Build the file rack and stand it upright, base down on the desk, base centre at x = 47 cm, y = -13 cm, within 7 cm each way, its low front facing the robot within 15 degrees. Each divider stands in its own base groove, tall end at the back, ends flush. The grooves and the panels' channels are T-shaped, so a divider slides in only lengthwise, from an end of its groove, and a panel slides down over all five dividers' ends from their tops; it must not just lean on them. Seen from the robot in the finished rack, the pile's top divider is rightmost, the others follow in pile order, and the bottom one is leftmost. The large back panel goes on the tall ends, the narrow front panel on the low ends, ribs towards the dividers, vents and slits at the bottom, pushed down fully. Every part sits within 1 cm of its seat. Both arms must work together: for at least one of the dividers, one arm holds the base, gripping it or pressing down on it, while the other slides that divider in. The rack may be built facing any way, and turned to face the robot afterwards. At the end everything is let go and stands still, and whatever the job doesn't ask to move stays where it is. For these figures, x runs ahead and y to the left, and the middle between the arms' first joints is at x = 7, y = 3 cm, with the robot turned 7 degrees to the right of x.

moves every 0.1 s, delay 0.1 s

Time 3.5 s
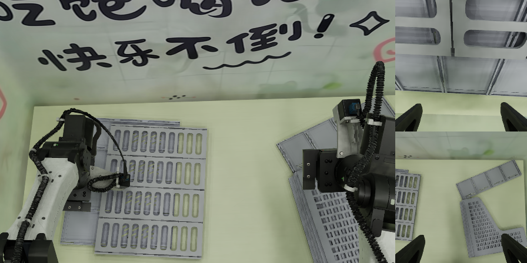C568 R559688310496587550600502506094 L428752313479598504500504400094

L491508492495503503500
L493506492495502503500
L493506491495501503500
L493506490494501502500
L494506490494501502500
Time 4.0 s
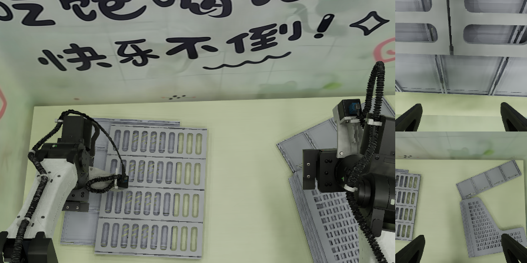C568 R559688310496587550600502506094 L427753313478597504498504400094

L494505491495501502500
L496503492496501502500
L498501493497501501500
L499500495
L500500495
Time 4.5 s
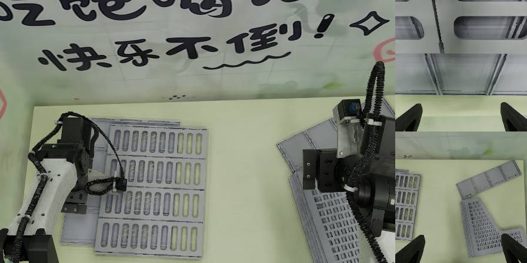C568 R559688310496587550600502506094 L425754312476597502496501400094

L500500496
L500500497
L500499498
hold
hold
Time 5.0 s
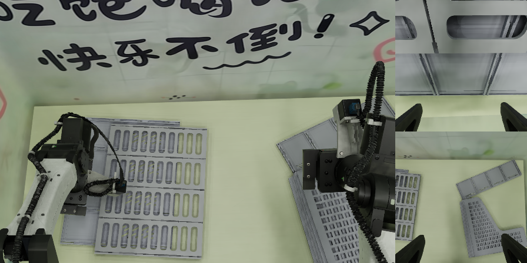C568 R559688310496587550600502506094 L425754311476597500496499400094

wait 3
L501504501
L501508501
L501510502
L501509504
L501509507
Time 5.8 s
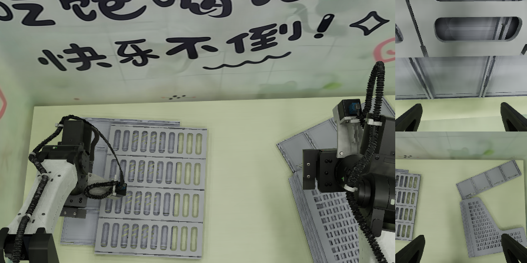C568 R559688310496587550600502506094 L425756309476597498496497400094

L501509509504500501500
L501511510504500501500
L501511510504500501500
L501508511504500501500
L502505511505500501500
